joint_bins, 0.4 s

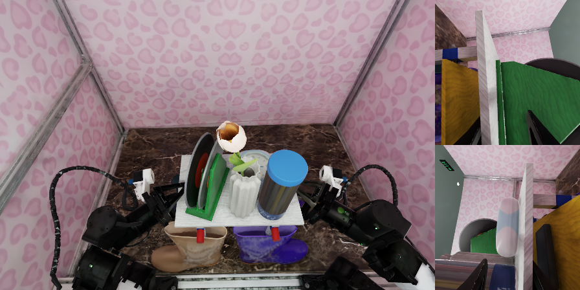R joints 41 25 40 -10 -13 89, 161 -122 380, 59 80 8, 7 5 -100, 47. L joints -20 22 40 -12 35 -87, 159 144 381, 58 -81 8, -12 1 99, 46. Camera -119 55 892, 64 1 -77, -1 -100 -2

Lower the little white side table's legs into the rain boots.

118 125 129 124 134 128 131 148 126 129 122 129 128 131
